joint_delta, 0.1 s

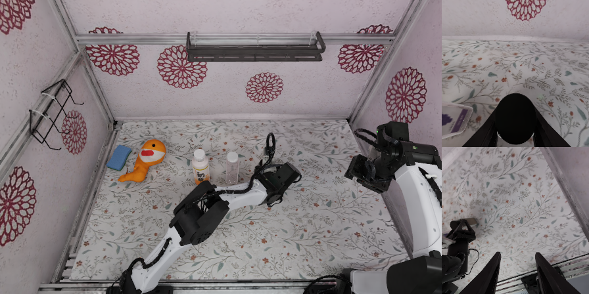R joints -11 78 82 -75 -3 20, 276 -351 230, 36 -2 -93, -47 -86 -17, 52. L joints -56 140 106 -15 -46 -38, 427 -110 73, 86 1 -50, 2 -100 0, 41. Camera -130 59 878, 64 0 -77, -1 -100 0

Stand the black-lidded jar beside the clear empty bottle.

R500500500500500500501 L499499496495498502539
